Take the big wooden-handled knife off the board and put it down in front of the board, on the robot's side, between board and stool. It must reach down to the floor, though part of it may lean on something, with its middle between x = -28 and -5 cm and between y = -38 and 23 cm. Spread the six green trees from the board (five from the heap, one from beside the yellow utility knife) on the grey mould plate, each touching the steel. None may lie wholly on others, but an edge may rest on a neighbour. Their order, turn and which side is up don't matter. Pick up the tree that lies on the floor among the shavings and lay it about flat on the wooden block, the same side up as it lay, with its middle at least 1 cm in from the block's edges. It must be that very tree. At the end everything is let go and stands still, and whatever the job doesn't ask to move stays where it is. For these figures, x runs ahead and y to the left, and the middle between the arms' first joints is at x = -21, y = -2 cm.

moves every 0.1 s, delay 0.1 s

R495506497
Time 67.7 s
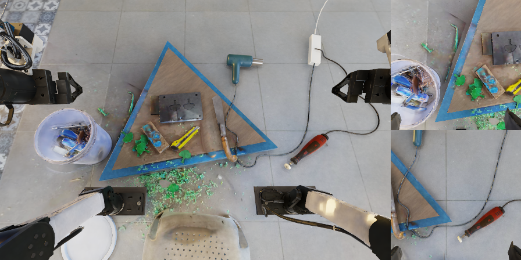C572 R598592304502588547600499498092 L419594305501588547600498501092

R490511494498500500500
R480519493497499499494
R475523494498499499494
R465535492496499499491
R459544491495500500494
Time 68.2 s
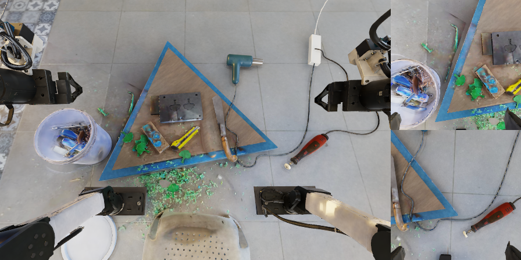C572 R590602302499591541600499504085 L419594305501588547600498501092

R454552490492500500490
R454556490491502500493
R453559491490502499490
R453561491489503499493
R451562490489502500490
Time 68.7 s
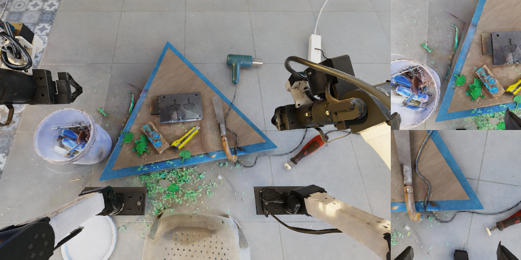C572 R568626298496596527599500514069 L419594305501588547600498501092

R449561488489502501493
R449558487489502501490
R449558486489501501493
R455556487490501501492
R460555487491501502495
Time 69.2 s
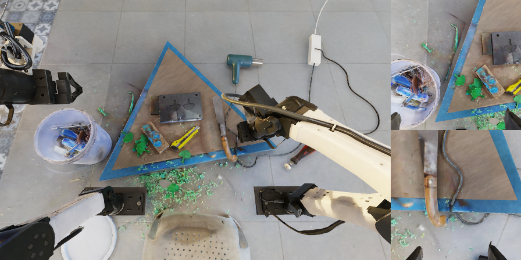C572 R547653293497599512598501519054 L419594305501588547600498501092

R470544493493502501495
R478536497495502501500
R485520503499502502500
R488508505502502503500
R492501503502501503500
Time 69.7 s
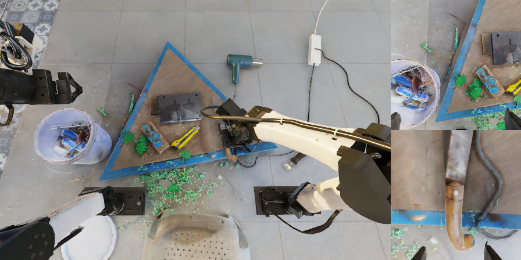C572 R537669292496600506598503519048 L419594305501588547600498501092

R495501501
R497501500
R496500500
R496500501
R496500501
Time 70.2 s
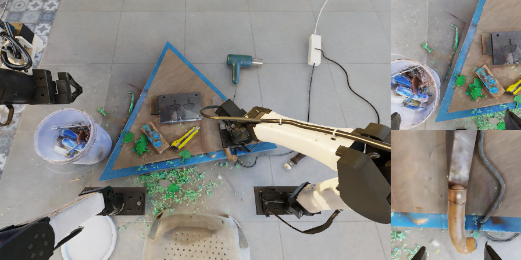C572 R536669292495600507598504519048 L419594305501588547600498501092

R497500500
R498500500
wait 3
R501505502499501499500
R502510503
R501521504498502498500
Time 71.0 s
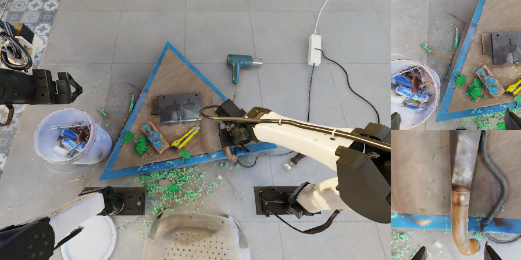C572 R535670293494600507598505518048 L419594305501588547600498501092

R501528504497502497500
R503534501495502496500
R503534501495501496500
R503528501496501497500
R503523500497501497500
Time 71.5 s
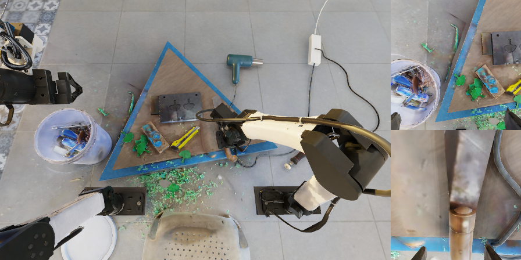C572 R534682293497600503598502517048 L419594305501588547600498501092

R502514501
R502509502
R502505503
R503503502
R503502502
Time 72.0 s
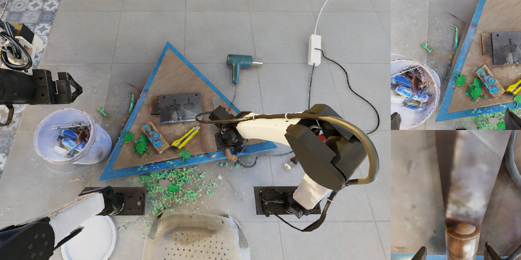C572 R534686293499600501599501517048 L419594305501588547600498501092

R503502502
R503502502
R502502501
R502502501
R502501502
R501500502
R501499502
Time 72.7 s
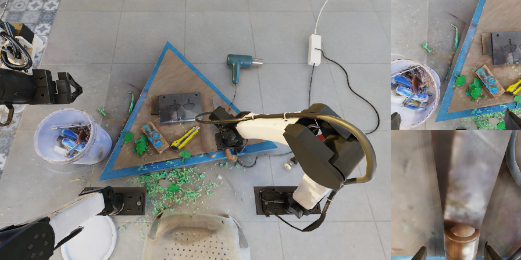C572 R535687293499600500599501517048 L419594305501588547600498501092

hold
hold
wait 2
R499500500500500500460
R499500500500499500460
R499499501500500500474
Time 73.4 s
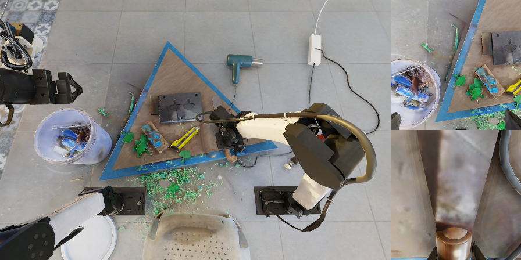C572 R535687293500600501599500516026 L419594305501588547600498501092

R499499500500499501475
R499499500500499501475
R499500500500500500475
R496490503502500502490
R494481506503500504490
R490469511505500505490
R485456516507500506490
R488455514506500505490
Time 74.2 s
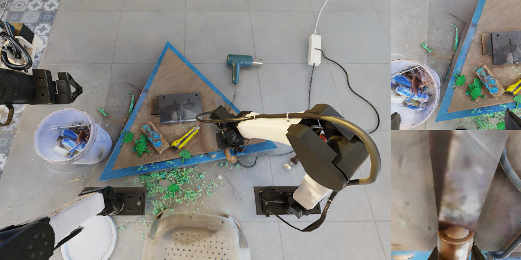C572 R536685293500600500599500516025 L419594305501588547600498501092

R492460510504500503490
R499472502501500501490
R500481500501500500490
R497484504
R494484507504500503490
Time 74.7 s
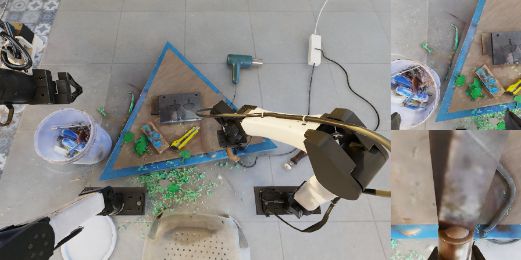C572 R536677292502600497599499516025 L419594305501588547600498501092

R493485508504500503490
R493485508504500503490
R493485508504500504490
R493485509505500504490
R494486508504500503490
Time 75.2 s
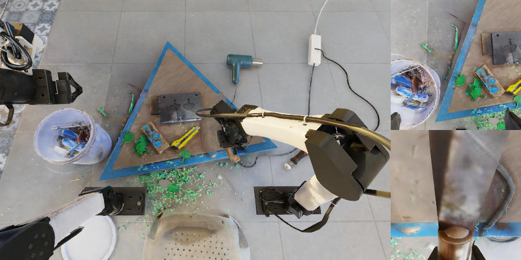C572 R536676292501600498599499516025 L419594305501588547600498501092

R496491505502500502490
R499497502
hold
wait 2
R505505488498494498490
R508510476496489497490
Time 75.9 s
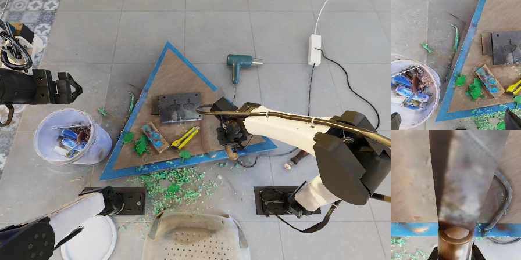C572 R534673294499600501599501516025 L419594305501588547600498501092

R511511466496482496490
R511511460496477496490
R510509457498470498490
R510508455499465499490
R511508451498461499490
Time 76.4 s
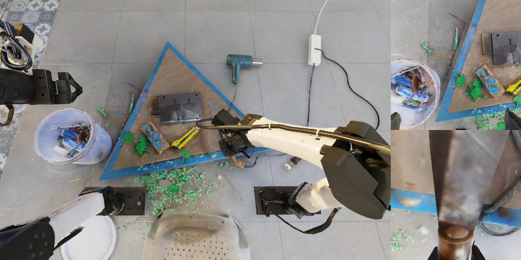C572 R537675283501600498592500539025 L419594305501588547600498501092

R512509450498459498490
R513510450498458498490
R514510450498458498490
R515510452498459497490
R515511453498460497490
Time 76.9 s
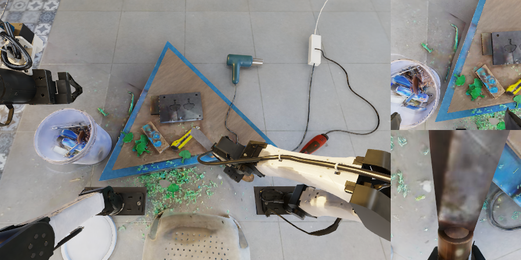C572 R540675264502600498561500580025 L419594305501588547600498501092

R517519458498464496490
R520528462497469494490
R520537473497479493490
R521544481498487493490
R515547489498494494490
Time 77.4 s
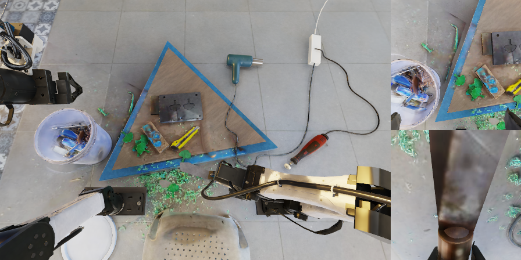C572 R541682251501600499525501597025 L419594305501588547600498501092

R510546493499496495490
R508538496499497496490
R511531495499497496490
R513520494499498496490
R514514494499498496490
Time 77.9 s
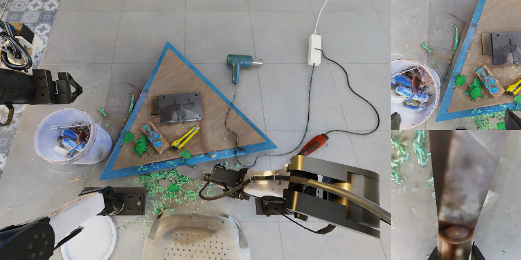C572 R537695252497600500522500598025 L419594305501588547600498501092

R516510493499498495490
R517510493499498495490
R518510492498498494490
R519510492498498494490
R519510492498498494490
R518510492498498494490
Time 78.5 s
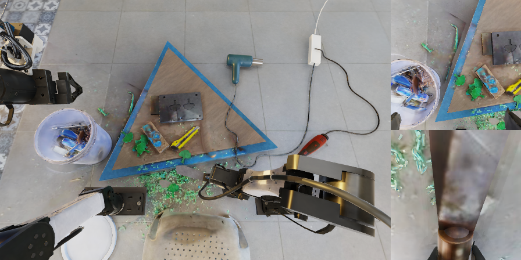C572 R537696252496600501522500598025 L419594305501588547600498501092

R515508493499499495527
R508504496500499498527
R503501499500500499521
R503501500
hold
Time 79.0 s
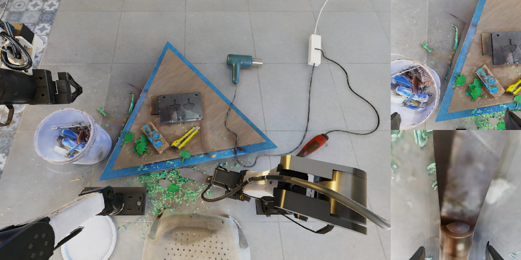C572 R541698250500600499521501598051 L419594305501588547600498501092

hold
hold
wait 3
R497494501501500502500 L503507496499498500500
R494488502501500504500 L506514493498495499500
R487474508502501506500 L511529489496489497488
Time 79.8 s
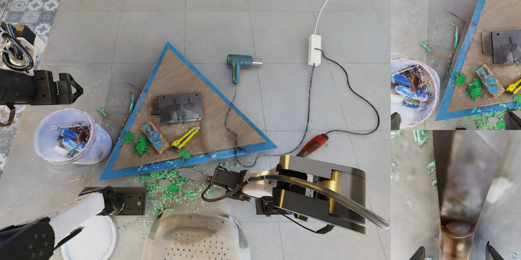C572 R541698250501600499521501598051 L419596305501589545600498502092

R481463514503502508500 L514536487497484496488
R478451522503503510500 L518549483495477495480
R475443529504504511500 L520558482493472494486
R484439541504508511500 L521564481491468493480
R496439550504513509500 L520565481492465492486
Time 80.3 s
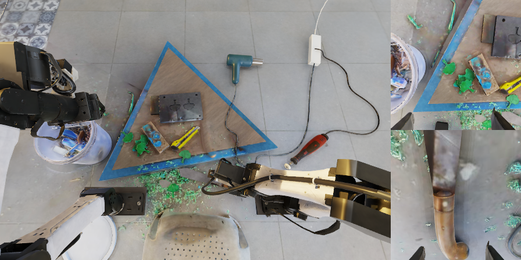C572 R541683255500600500526500596051 L428617300499593536598493520064

R509441559504519507500 L519569481490464493480
R515443564505523506500 L519572480489464494486
R526449562506526505500 L522571480488464493485
R536454559506527505500 L525571478488464491491
R552462551506529503500 L525569477489464492492
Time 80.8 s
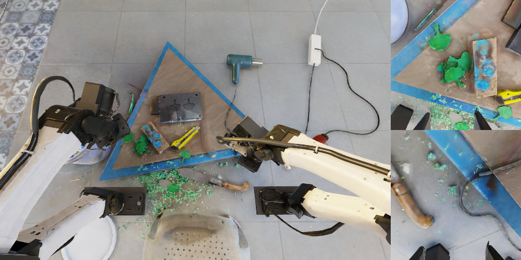C572 R552663276499600500559500581051 L439647292497598519583492555035

R562467546507529503500 L525568476489464492500
R563478534504527501500 L522560478489467492500
R561486526501524500500 L520552479490470493500
R543492517500515500500 L515533489495477494500
R527496511500508500500 L511519498498483495500
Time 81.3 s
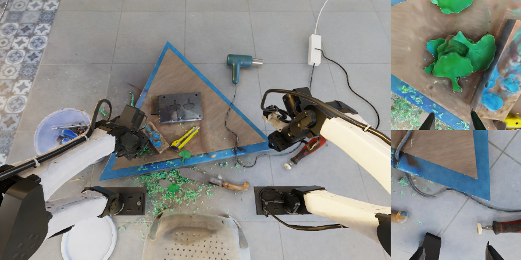C572 R579656288500600499588501547051 L448673285500600507557495582029

R511495508 L506507501500489497500
R505493509 L504504499499494498500
R502493509 L503502498499496499500
R501493509 L502502498
R501493509 L502502499
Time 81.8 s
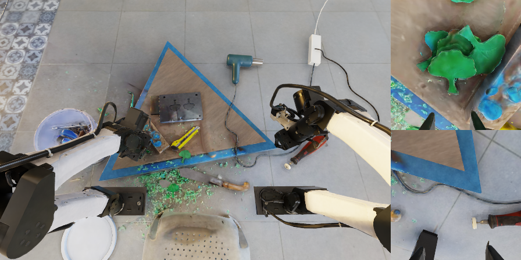C572 R583657288500600497590501543051 L450676286501600506547494588029

R501493509 L502502499
R501494507 L502501499
R500496505
R500498502
hold
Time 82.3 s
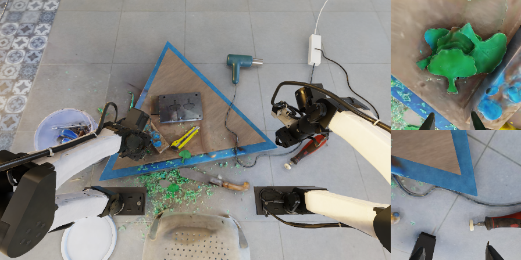C572 R583656290500600499590501543051 L450676286502600506545494589029

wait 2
L501505499
L502509499498501500500
L502518497496500501500
L503524496495500502500
L502524496495500502500
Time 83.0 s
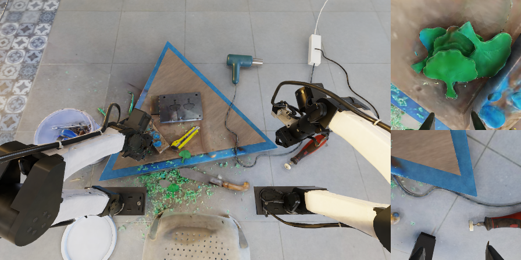C572 R584655290500600499590500543051 L451680286501600505546495589029

L500522496495500502500
L499515498497500502500
L499509498
L499504500
hold
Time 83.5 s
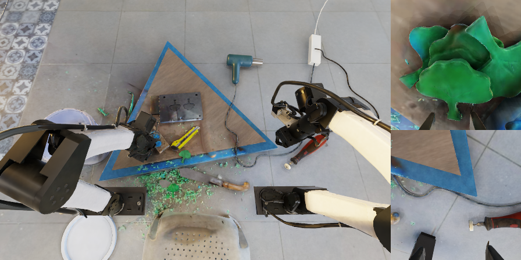C572 R584655290500600499590500543051 L452687285500600500546500589029

hold
hold
hold
L499500500499499500472
L499500500500500500472
L499500500500500500491
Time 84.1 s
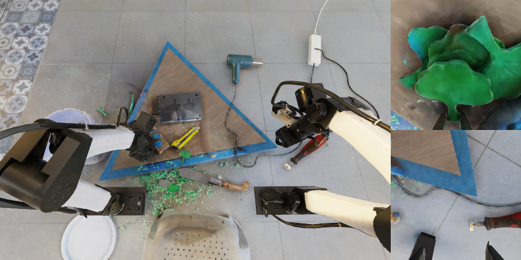C572 R584655290500600499590500543051 L452688285500600499546501589011

L500500500500500500491
L500500500500500500491
L501491505502500499491
L503483509505500498491
L505470513506500498491
L507458516507500497491
L504466511503500499491
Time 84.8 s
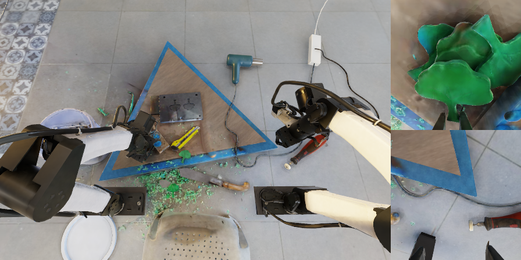C572 R584655290500600500590500543051 L451683284500600499546501589011

L501478504501500500491
L500489501
L502491504
L503491507
L502491507
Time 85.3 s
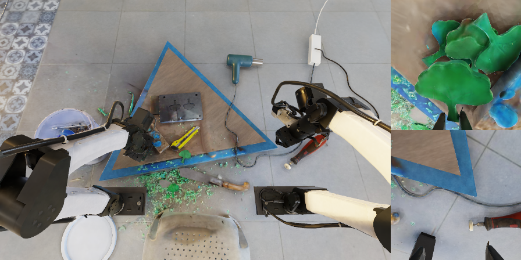C572 R584655290500600500590500543051 L451679283499600497546503589011

L502491508503500499491
L502491508503500499491
L503493508503500499491
L503495507
L501497503
L500499502
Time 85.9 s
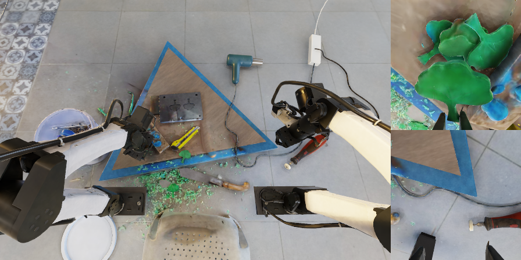C572 R583655290500600500590500543051 L452677285500600499546501589011

hold
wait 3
L502504503498505502491
L504507506497510503491
L513509519497520505491
L521509528497529506491
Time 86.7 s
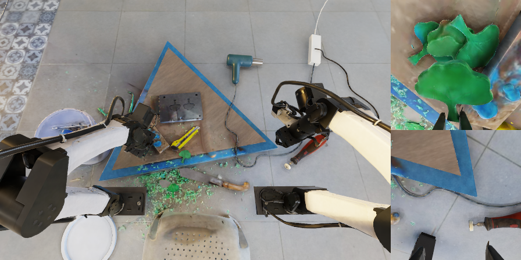C572 R583655290500600500590500543051 L453677288499600500550501587011

L533508542498538506491
L538508548498544505491
L541510550497548505491
L541511550497550505491
L541512551497551505491
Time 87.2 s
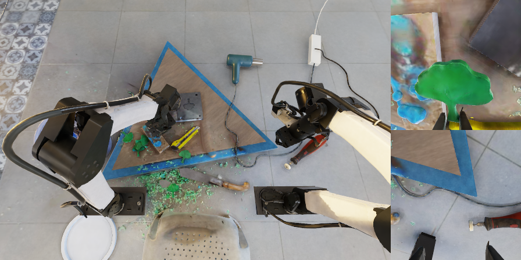C572 R583655290500600500590500543051 L469677308494600500584505554011

L542513551497552505491
L542515550496552504491
L543516549496552504491
L537521541496546503491
L531525533496540503491
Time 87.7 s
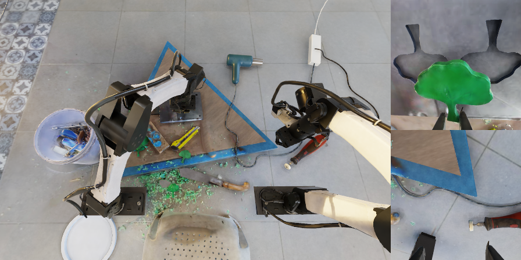C572 R583655290500600500590500543051 L489679331491600503600509496011

L520519521497528502491
L514512515499518501491
L507506507499510501491
L504506504499506501491
L501511499498504502491
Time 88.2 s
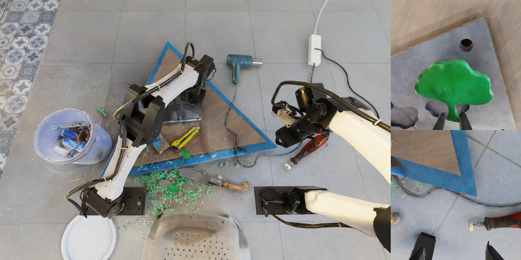C572 R583655290500600500590500543051 L497679341493600506595508470011

L499516496497503502491
L499518494497502502491
L498517494497502502491
L498517494496502502491
L498517493496502503491
L499516495497502502519
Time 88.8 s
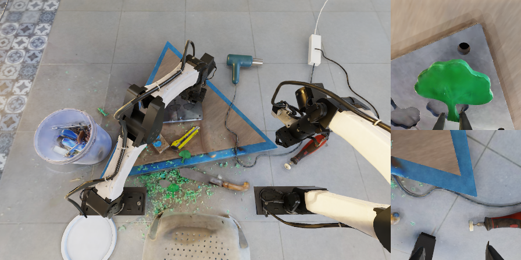C572 R583655290500600500590500543051 L497679341493600506594509468011

L500510497498501501519
L500502499500501500514
hold
hold
hold
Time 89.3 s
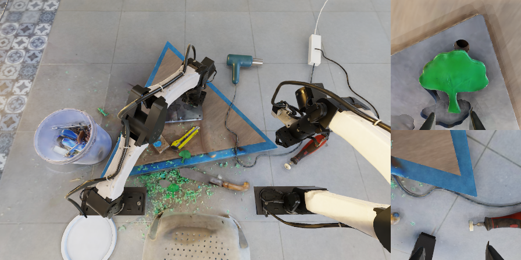C572 R583655290500600500590500543051 L497682340491600503594509467028

hold
hold
hold
L501498501
L501497501
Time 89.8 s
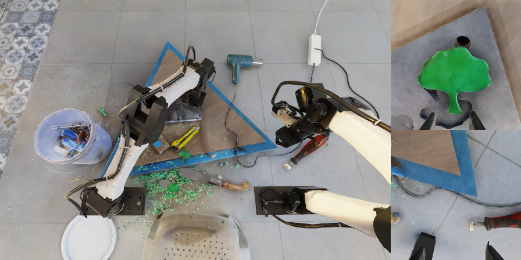C572 R583655290500600500590500543051 L496683339491600503594510466028

L501497501
L501497501
L501496501
L501496501
L501497501
L501497501
L501497501
L501497501
L501497501
L501497501
L500497501
L500497501
L500497501
L500497501
L500497501
L500498501
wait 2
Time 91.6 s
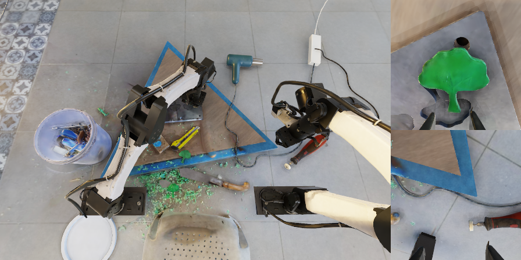C572 R583655290500600500590500543051 L496683340491600503594509466028

hold
L502485503503500498500
L504470507506500496500
L504467506506500496500
L502472505505500497500
L488488498
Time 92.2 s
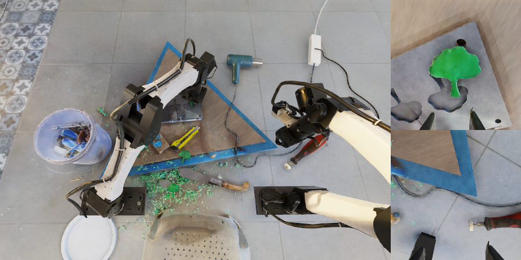C572 R583655290500600500590500543051 L498674341495599509594508467028

L475500493498500500500
L461505481495505501513
L450504477494508500513
L439504468493512501518
L434505463493515501513
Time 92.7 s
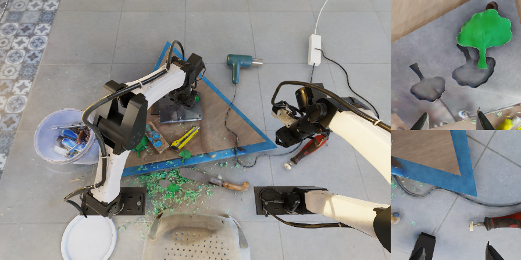C572 R583655290500600500590500543051 L485672335495600508593508464044

L430507459492517502518
L429508459492518502513
L428508460493519503516
L428508461493520504510
L428508460493521503509
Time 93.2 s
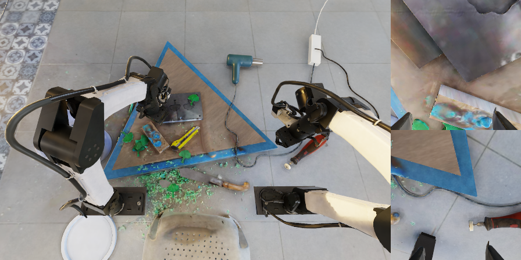C572 R583655290500600500590500543051 L455673318492600501585507449072

L429508460493521503505
L436508465493520502500
L444508471494520502500
L462508483495518501500
L476506491496516500500
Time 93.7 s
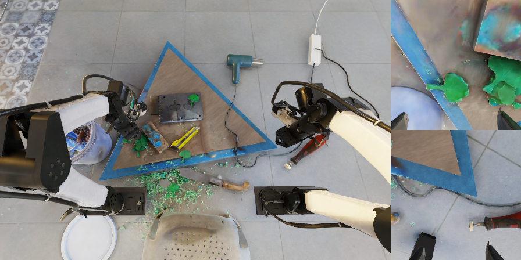C572 R583655290500600500590500543051 L428675304489599496574506433079

L490505497497512500500
L495504497498507499500
L498504497498504499500
L498505497
L498505497
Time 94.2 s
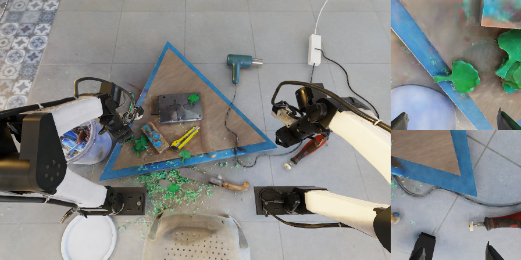C572 R583655290500600500590500543051 L425675303489599497566505425079

L498505497
L498505497
L499504497
L500504497
L501504497
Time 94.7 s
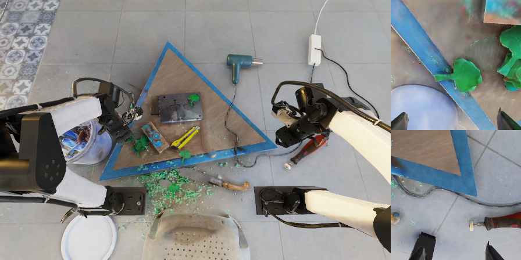C572 R583655290500600500590500543051 L424675303489599497566505425079

L501504498
L501504498
L501503499
hold
hold
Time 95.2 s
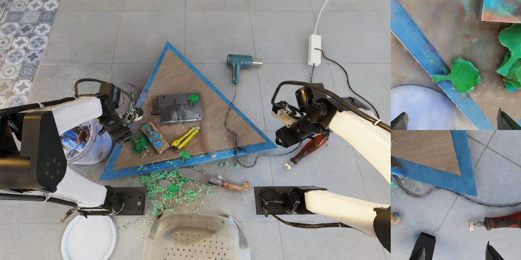C572 R583655290500600500590500543051 L424676302489599495566504425079

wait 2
L503503501501503496500
L505507501502506492500
L504518497500510490500
L502527493498513490500
L501521495498512493500
